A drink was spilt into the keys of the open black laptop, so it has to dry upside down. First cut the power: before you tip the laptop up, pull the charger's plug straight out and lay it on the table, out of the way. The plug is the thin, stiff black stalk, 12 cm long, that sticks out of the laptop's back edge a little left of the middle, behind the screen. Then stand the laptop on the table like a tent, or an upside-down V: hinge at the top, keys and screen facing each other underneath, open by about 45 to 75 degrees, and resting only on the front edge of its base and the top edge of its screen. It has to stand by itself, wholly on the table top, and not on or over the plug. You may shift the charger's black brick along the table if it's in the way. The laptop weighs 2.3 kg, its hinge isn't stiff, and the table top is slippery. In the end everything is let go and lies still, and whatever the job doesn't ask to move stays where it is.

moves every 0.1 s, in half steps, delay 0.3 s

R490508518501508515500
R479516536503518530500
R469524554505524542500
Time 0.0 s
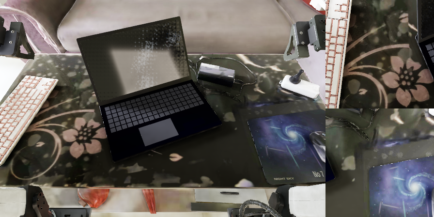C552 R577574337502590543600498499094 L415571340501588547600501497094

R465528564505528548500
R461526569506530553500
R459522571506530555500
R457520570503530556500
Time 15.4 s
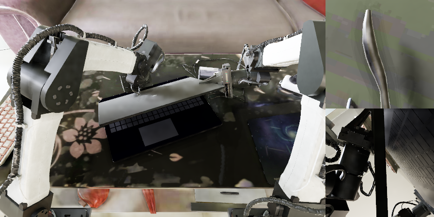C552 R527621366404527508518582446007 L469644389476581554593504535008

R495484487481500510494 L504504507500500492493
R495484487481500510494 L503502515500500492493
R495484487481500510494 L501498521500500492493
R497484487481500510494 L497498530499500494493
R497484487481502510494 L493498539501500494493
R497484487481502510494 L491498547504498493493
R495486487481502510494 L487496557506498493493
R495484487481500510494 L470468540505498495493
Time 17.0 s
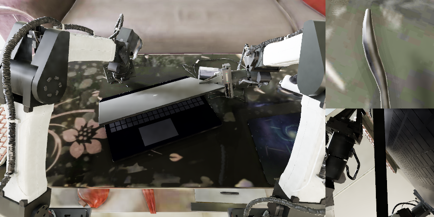C552 R528621366404527508519582446007 L452641398478584549593503537008

R494486488483500510494 L447446535513522497493
R495486487483500510494 L455444535513522497493
R495486487483500510494 L450444538513522497493
R494486488483500510494 L450448540513522497493
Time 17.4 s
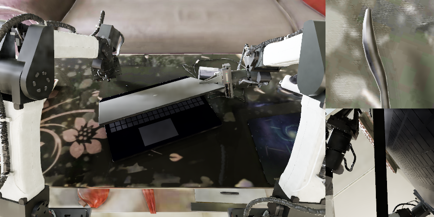C552 R528621366404527508519582446007 L440642401481585549595504531008

R494486488483500510494 L458450541515522497493
R494486488483500510494 L465460537515518497493
R494486488483500510494 L478470532515516497493
R495486487483500510494 L488480526515514497493
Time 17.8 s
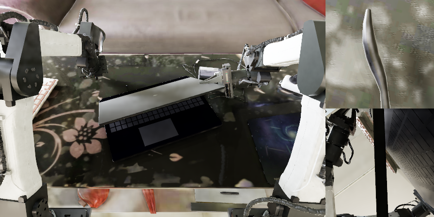C552 R528621366404527508519582446007 L427642404484586549597503526008

R494486488483500510494 L493486521513512499493
R494486488483500510494 L492494515509510498493
R494486488483500510494 L494502507506510499493
R494486488483502510494 L501504502504508499493
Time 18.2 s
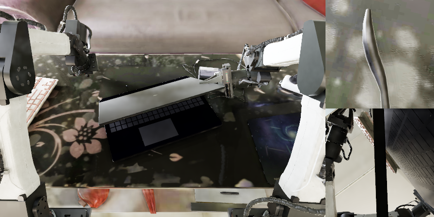C552 R528621366404527508519582446007 L422640407487584553598502522008

R494486488483500510494 L506508501504506499493
R494486488483500510494 L512512501504506499493
R494486488483500510494 L512514501504506499493
R495486487483500510494 L512510501
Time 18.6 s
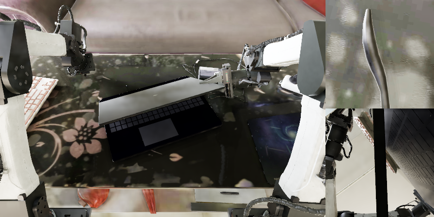C552 R528621366404527508519582446007 L419641408487583554598502520008

R494486488483500510494 L512506503
R494486488483500510494 L512502503505504497493
R494486488483500510494 L512498503
R494484488483500510494 L512498501
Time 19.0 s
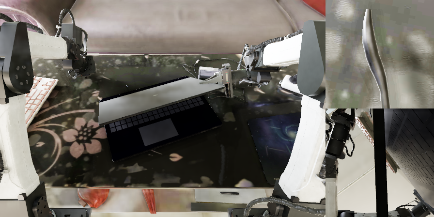C552 R528621366404527508519582446007 L420644408488583554598502519008

R494486488483500510494 L510498500
R494486488483500510494 L510498500
R494486488483500510494 L510498500
R494486488483500510494 L508496500
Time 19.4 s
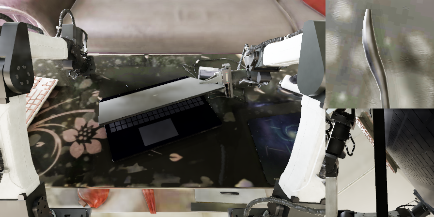C552 R528621366404527508519582446007 L420644408488583555598501519008

R494486488483500510494 L509496498
R494486488483500510494 L507496497
R494486488483500510494 L507496496
R494486488483500510494 L505496495
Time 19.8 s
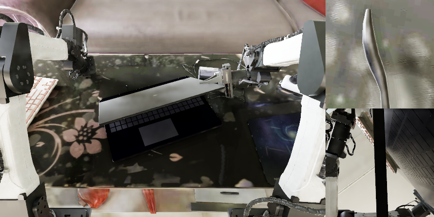C552 R528621366404527508519582446007 L420644409489582556598500518008

R494486488483500510494 L503498495
R494486488483500510494 L501498494
R494486488483500510494 L501494494498500500521
R494486488483500510494 L501492496498500500521
R494486488483500510494 L500478490498500501530
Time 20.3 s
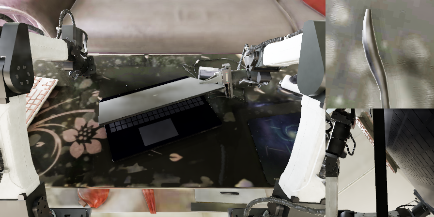C552 R528621366404527508519582446007 L420644409489582557598500518008

R494486488483502510494 L499466485498498501515
R494486488483500510494 L502444464501492488508
R494486488483500510494 L504420446504486472500
R494486488483500510494 L509414432509482459500
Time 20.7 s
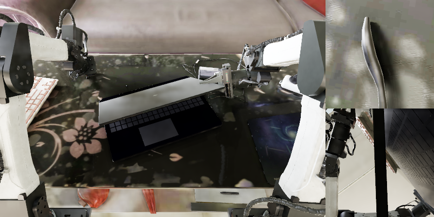C552 R528621366404527508519582446007 L421644408490582556598499517041

R494486488483500510494 L512416437515478452500
R494486488483500510494 L511436437514476450500
R494486488483500510494 L512452441514474448500
R494486488483500510494 L516452448517474446500
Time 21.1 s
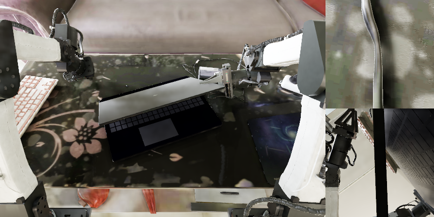C552 R528621366404527508519582446007 L423637396500583555597486521041

R494486488483500510494 L517444453519474445500
R494486488483500510494 L516436457521474443500
R494486488483502510494 L516434458521476443500
R494486488483502510494 L517438455519476445500
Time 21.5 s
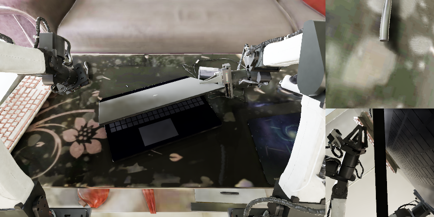C552 R528621366404527508519582446007 L426637381514583555587464533041

R494486488483500510494 L517440453517478444500
R494486488483500510494 L520442451515478444500
R494486488483500510494 L518442451513478443500
R494486488483500510494 L518442449511480445500
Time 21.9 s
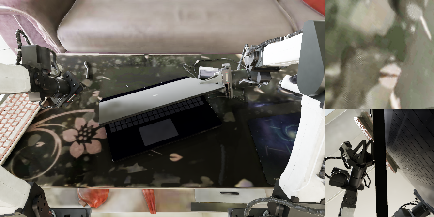C552 R528621366404527508519582446007 L428633368528576559571442541041

R494486488483500510494 L518442447511480445500
R494486488483500510494 L521446445509482445500
R494486488483500510494 L521448443507484444500
R494486488483500510494 L527452453505490442500
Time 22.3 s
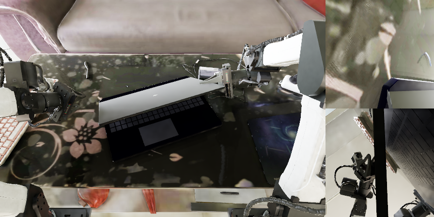C552 R528621366404527508519582446007 L431630355539567563548426547041

R494486488483500510494 L531454462503494441500
R494486488483500510494 L539460472501500443500
R494486488483500510494 L545460475501504443500
R494486488483500510494 L531462491503504460500
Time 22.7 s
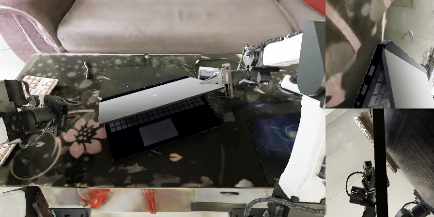C552 R528621366404527508519582446007 L435627344551555566523417551041

R494486488483500510494 L528460494504504464500
R494486488483502510494 L523458497504506466500
R494486488483500510494 L524464493504506466500
R494486488483500510494 L517466498504504474500
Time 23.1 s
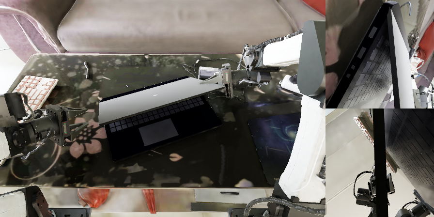C552 R528621366404527508519582446007 L441626339563545563505417555041

R494486488483500510494 L514470501505504479500
R494486488483500510494 L512470503504504482500
R494486488483502510494 L513472499502506482500
R494486488483502510494 L515476497502506482500
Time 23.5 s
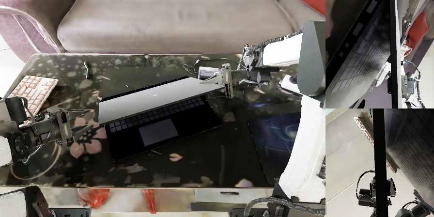C552 R528621366404527508519582446007 L445625336570537560495418557041

R494486488483500510494 L515478495500508482500
R494486488483500510494 L515480497500508482500
R494486488483500510494 L508480502501506486500
R494486488483500510494 L505482503504504491500
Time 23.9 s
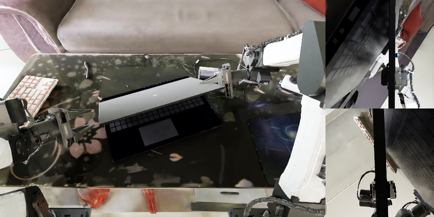C552 R528621366404527508519582446007 L447624335574533558489420558041

R494486488483500510494 L503484507505502495500
R494486488483500510494 L503484507
R494486488483502510494 L500486508
R494486488483500510494 L498486508
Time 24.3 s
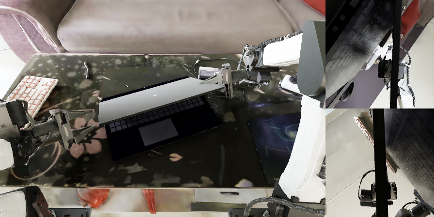C552 R528621366404527508519582446007 L448623334577529557487421559041

R494486488483500510494 L498488508
R494486488483500510494 L501490506
R494486488483500510494 L501492506
R494486488483502510494 L499492506
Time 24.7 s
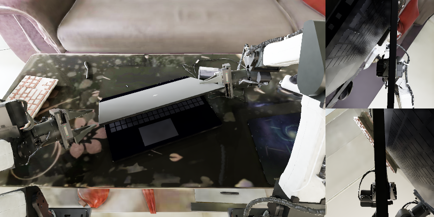C552 R528621366404527508519582446007 L448622334577528557486420559041

R494486488483502510494 L497494505
R494486488483500510494 L497494505
R494486488483500510494 L522494511501508496500
R494486488483500510494 L541494518502516492500
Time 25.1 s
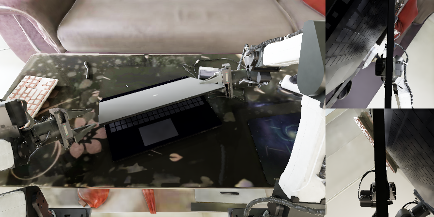C552 R528621366404527508519582446007 L448622334578528557486420558041

R494486488483500510494 L553494520502518490500
R494486488483500510494 L538488521506512493500
R494486488483502510494 L528480523512508494489
R494486488483502510494 L521480523512506494489
R494486488483500510494 L522486521507508496493
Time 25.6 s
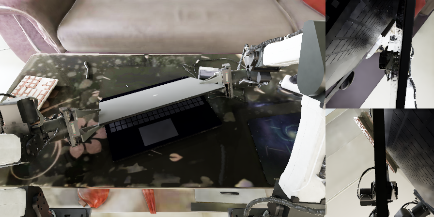C552 R528621366404527508519582446007 L455623335584526548488423563041

R494486488483500510494 L521488517505506495500
R494486488483500510494 L519488515507506496500
R494486488483500510494 L518492510505506495500
R494486488483500510494 L515494508505504497500
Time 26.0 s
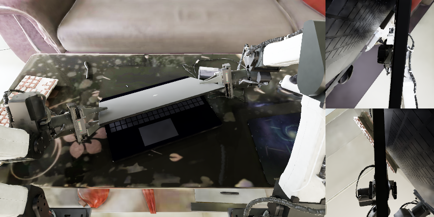C552 R528621366404527508519582446007 L459622338587522545488422561031

R494486488483502510494 L512492509504502499488
R494486488483502510494 L512492509504502499488
R494486488483500510494 L508494508502500500484
R494486488483500510494 L503498507502498500490
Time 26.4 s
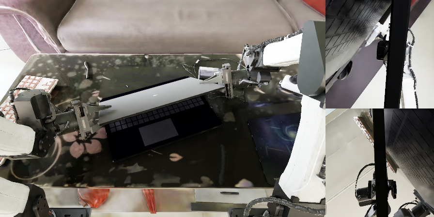C552 R528621366404527508519582446007 L461622339588520542488421561025

R494486488483500510494 L501498506502498500495
R495486487483500510494 L500496508
R495486487483500510494 L500496508
R494486488483500510494 L498496508
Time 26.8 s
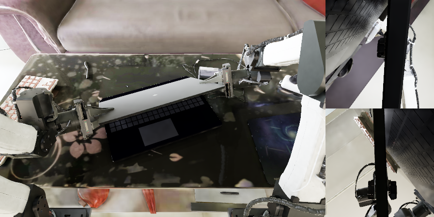C552 R528621366404527508519582446007 L462621339589519541489422561011

R494488488483500510494 L499496506504496501489
R495488487483500510494 L499496506504496501489
R495490487486500509494 L500500502498498501492
R495490487486500509494 L500502502498498501492
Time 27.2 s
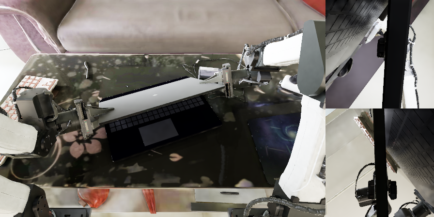C552 R528621366404527508518582445007 L462621339589519541489421560010

R495490487486500509494 L500502502498498501492
R495490487486500509494
R495490487488500509495
R495490487486500509494
R495490487486500509494
R495490487486500509495
R495490487486500509495
R495490487488500509494
R495490487488500509494
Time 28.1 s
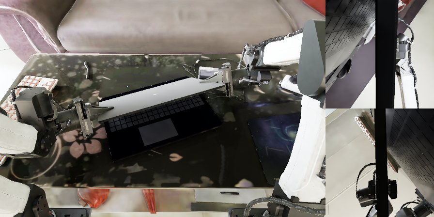C552 R528621366404527508518581445007 L462620340589518542489420559008

R495492487488500509495 L500504500
R495492487488500509495 L500504500
R495484487489500510495 L497498503502500500492
R493478488493498513495 L497492505504502501492
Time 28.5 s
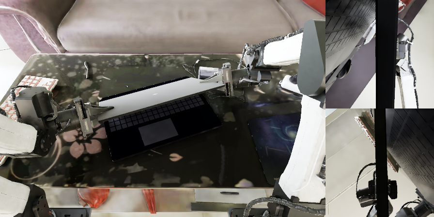C552 R528621366404527508518581445006 L462620340589519542489420559008

R491464488499496514495 L492476515511504505492
R490448489506496518495 L489462522517508506492
R485426492517492522495 L480442532527512506492
R481404495529490525495 L475428537539516507493
R475384500541486528495 L471412545553520510493
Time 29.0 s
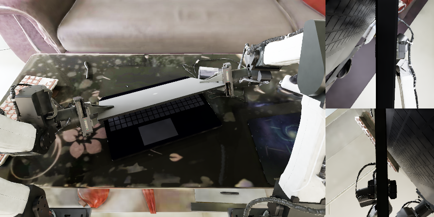C552 R528620366404527508518581444006 L462619341589520541490421561008

R471366510557484528495 L467396552567522511493
R466350521573484529495 L463380561583522513493
R463342528588482529495 L459372569595524514493
R465360529588484527495 L465392555592520511493
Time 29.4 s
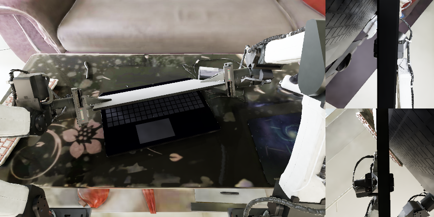C552 R528617364403524506515577438006 L460614345592521534493425565007

R464356533595484524495 L466388560596522510494
R463354535601484523494 L463384561601524509494
R468362534598486521494 L468392556597522508494
R465354537607484519494 L466382558605522508494
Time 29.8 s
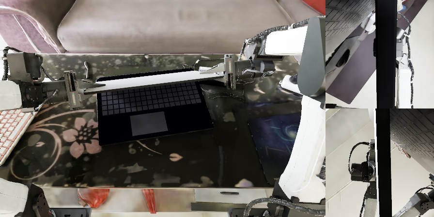C552 R526609365402518504513581443007 L457606350593520531498420559007

R462350538611484516494 L464378559609524507494
R467364537607484515494 L469388552605522506493
R469366538610484513494 L470390549606522502493
R470370534610484513494 L472394541604520502493
